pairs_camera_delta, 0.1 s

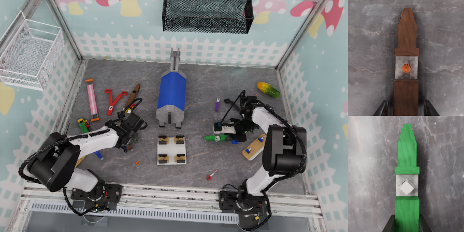R 245 97 990, -38 46 80, -1 -87 49, 24. L -218 102 1001, -14 10 98, 97 -21 16, 39. Camera 944, 1 -49 -87

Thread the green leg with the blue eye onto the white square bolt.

R: position x=+0 y=+3 z=+7 rotation rx=+0.2 ry=-0.1 rz=+0.0 grip=-24 | L: position x=+0 y=+0 z=+0 grip=+1
